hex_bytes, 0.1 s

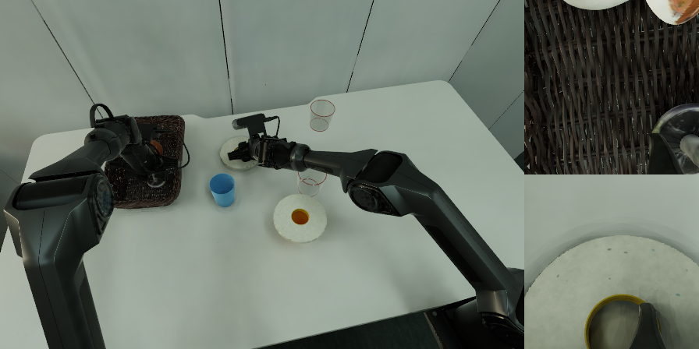R -27 689 567, -21 72 66, 95 -1 32, 44. L -284 661 447, -1 98 19, 100 1 0, 40. Camera 711, 0 83 56, 100 0 0

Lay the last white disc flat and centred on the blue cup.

8527E775980A7FB7F3B01800800800800800800998
